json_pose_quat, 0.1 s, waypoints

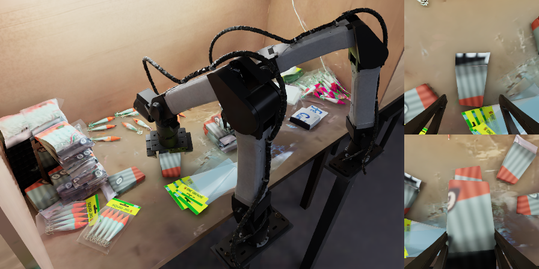R 281 44 103, 34 0 -94, 1 -100 0, 65. L 336 254 62, 28 -17 -94, -49 -87 1, 87. Camera -257 588 705, 61 -47 -65, -61 -79 -1
{"right": {"position": [0.281, 0.044, 0.103], "rotation": [0.001, 0.985, 0.006, 0.174], "gripper": 0.065}, "left": {"position": [0.336, 0.254, 0.062], "rotation": [0.048, 0.954, -0.247, 0.160], "gripper": 0.087}}

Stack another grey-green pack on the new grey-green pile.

{"right": {"position": [0.288, 0.040, 0.097], "rotation": [0.000, 0.985, 0.003, 0.171], "gripper": 0.055}, "left": {"position": [0.335, 0.254, 0.052], "rotation": [0.044, 0.954, -0.246, 0.164], "gripper": 0.088}}
